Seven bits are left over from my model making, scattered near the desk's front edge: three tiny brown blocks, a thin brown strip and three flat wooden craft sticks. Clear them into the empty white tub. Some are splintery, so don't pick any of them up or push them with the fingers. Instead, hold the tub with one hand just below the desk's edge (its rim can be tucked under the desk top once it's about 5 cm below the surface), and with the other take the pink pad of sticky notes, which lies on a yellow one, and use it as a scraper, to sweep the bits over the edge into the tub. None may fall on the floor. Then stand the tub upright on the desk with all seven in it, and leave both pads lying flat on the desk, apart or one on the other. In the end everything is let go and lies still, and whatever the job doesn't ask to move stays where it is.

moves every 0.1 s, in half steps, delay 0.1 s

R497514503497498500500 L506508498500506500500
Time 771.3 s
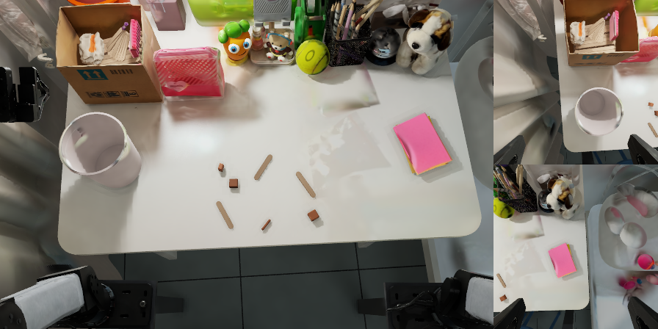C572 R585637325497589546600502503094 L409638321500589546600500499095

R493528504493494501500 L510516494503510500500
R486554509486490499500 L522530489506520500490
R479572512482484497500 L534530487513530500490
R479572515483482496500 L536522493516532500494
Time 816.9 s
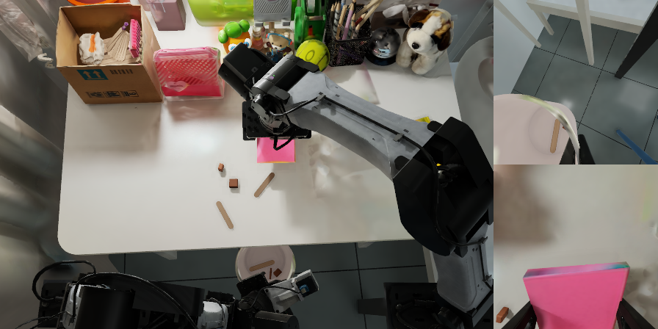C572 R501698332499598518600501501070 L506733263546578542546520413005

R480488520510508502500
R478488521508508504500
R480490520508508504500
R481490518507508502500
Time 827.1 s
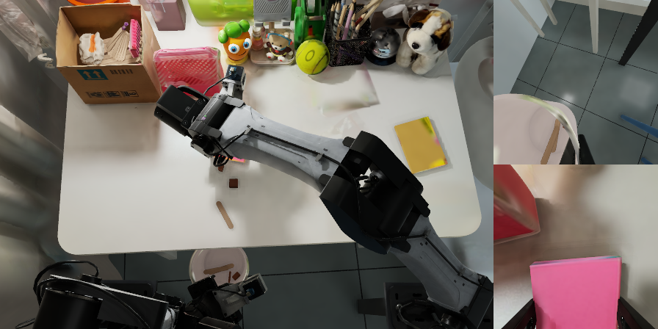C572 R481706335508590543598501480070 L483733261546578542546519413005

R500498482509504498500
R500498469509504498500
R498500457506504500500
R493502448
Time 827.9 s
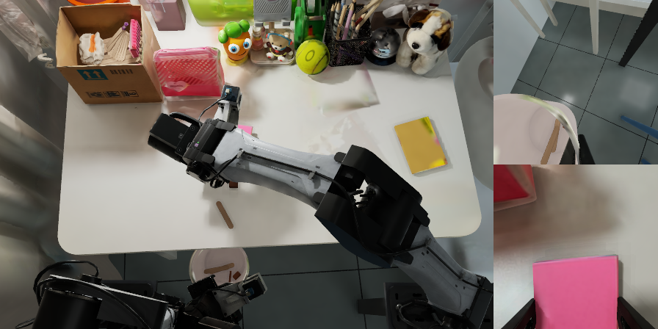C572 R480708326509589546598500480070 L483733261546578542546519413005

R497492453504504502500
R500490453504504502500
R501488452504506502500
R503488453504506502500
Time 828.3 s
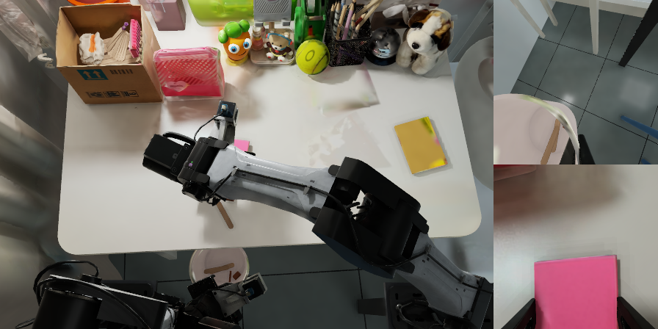C572 R478709319509589545598500480070 L483733261546578542546519413005

R501488455504506502500
R502486456504504502500
R502486456505504503500
R501486455505500503500
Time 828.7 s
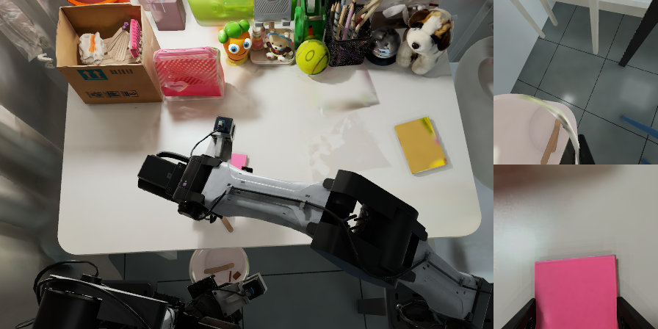C572 R477710313509589545598500481070 L483733261546578542546519413005

R498486454504496502500
R494486455504492502500
R492488457504490505500
R494488455504488505500
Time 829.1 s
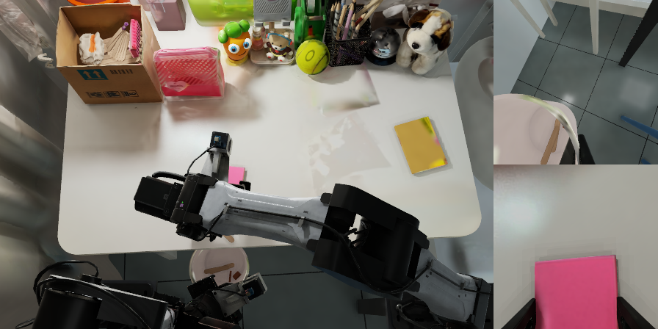C572 R476709306508588546599499484070 L483733261546578542546519413005

R493490454502486506500
R490490454502484506500
R488490455501484504500
R490490454501486504500
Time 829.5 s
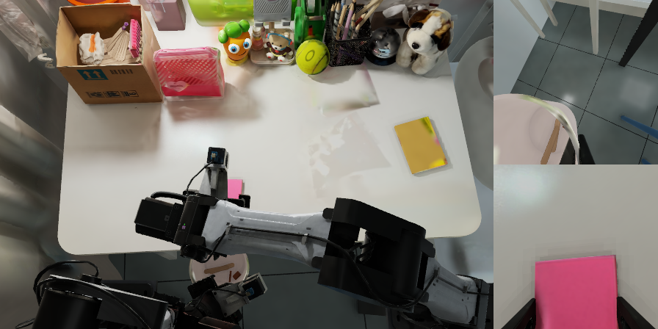C572 R476709299504588547600500491070 L483733261546578542546519413005

R493490454501490504500
R497492453501494504500
R500492453
R502490462
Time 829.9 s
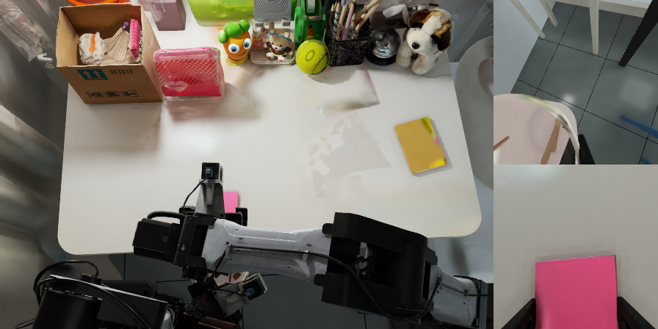C572 R475709293502588548600500498070 L483733261546578542546520413005

R506488469
R510466478490502503500
R511442483480502504500
R520416480469500503500
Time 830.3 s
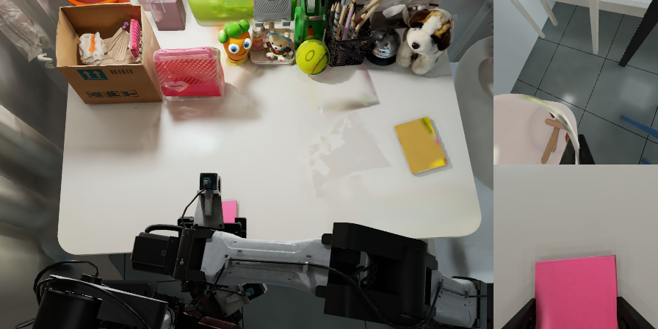C572 R475709288501589546600499499070 L483733261546578542546519413005

R523396481464498504500
R527404485469496503500
R533418480470494499500
R533436477472492498500
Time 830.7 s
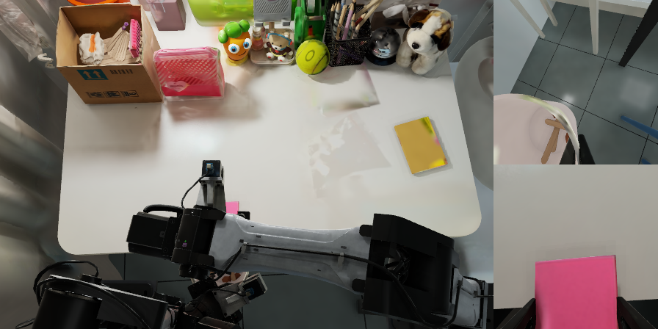C572 R476697286499595531600501500070 L484733261547578542546519413005

R532446479473492496500
R528448484477494498500
R521450488483494501500
R517456489488496502500
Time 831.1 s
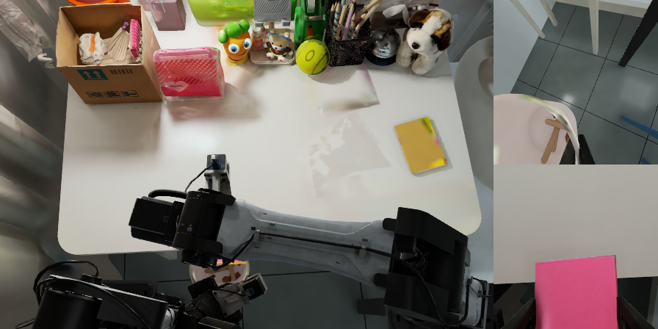C572 R480691284502598519600498503070 L484733261547578542546519413005

R514460491491498502500
R510462494493498504500
R510460497493498504500
R512460498491498505500
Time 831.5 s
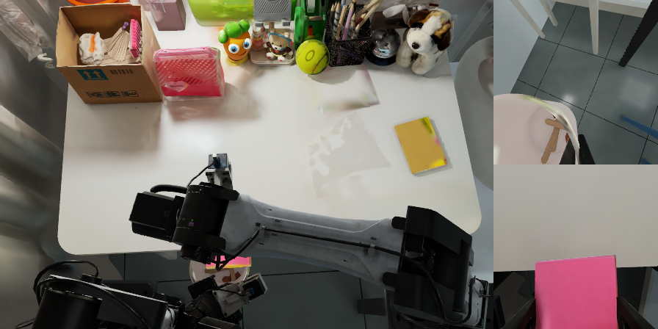C572 R482688282503599513600496505070 L484733261547578542546519413005

R512458498491500505500
R509464498494500505500
R504470499
R503474500
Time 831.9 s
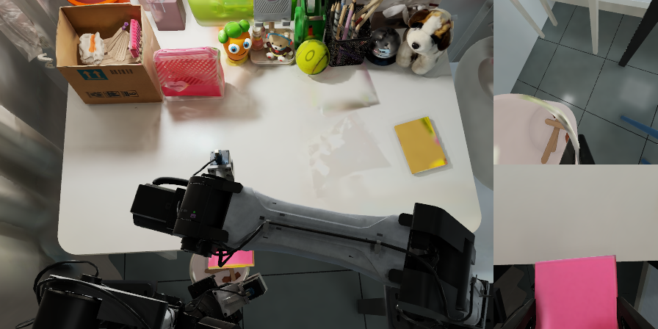C572 R483686281504600509600496506070 L484733261547578542546519413005

R501476502501500507500
R501476504502502506500
R501476504502502506500
R501478504502502506500
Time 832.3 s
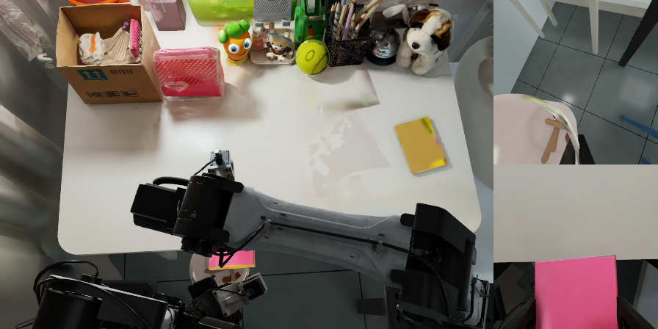C572 R483685281503600509600496506070 L484733261547578542546519413005

R500486503
R500494503
hold
hold
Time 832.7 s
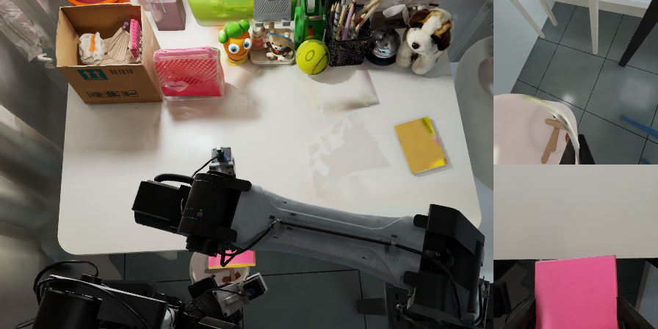C572 R483682281501600509600499506070 L484733261547578542546519413005

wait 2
R511504507 L499500490497500500500
R522506513503498500500 L500498482496500498500
R546512527506496500500 L502496462491498495500
R565516537508494501500 L503492448486496493500
R552512534510492502500 L500494456488494495500
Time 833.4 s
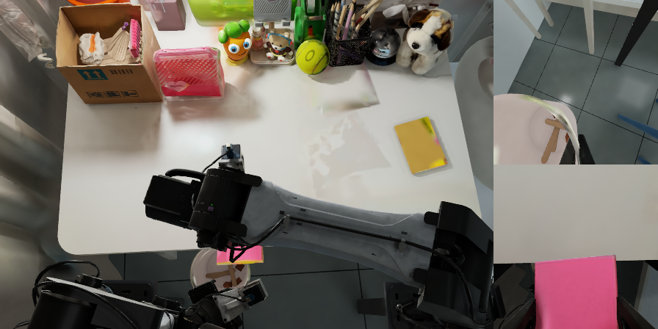C572 R488683283502600509600498505070 L484732257548578539544517412005

R550512541513490503500 L496476467489492496500
R552516543514488504500 L489462475490492498500
R552518540513490503500 L489458481493492498500
R554516543514490501500 L485448489496494501500
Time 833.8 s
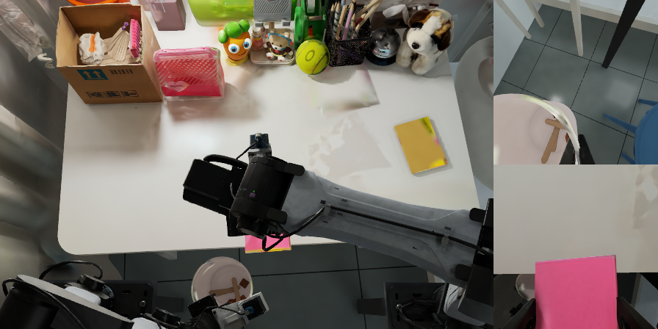C572 R499685289501599512600498506070 L486727250553578534545508411005

R547514544515488503500 L477442501498494507500
R553520544514488501500 L474428509501494507500
R557518546514488501500 L475422508501496507500
R556518545514488501500 L471428509502496512500
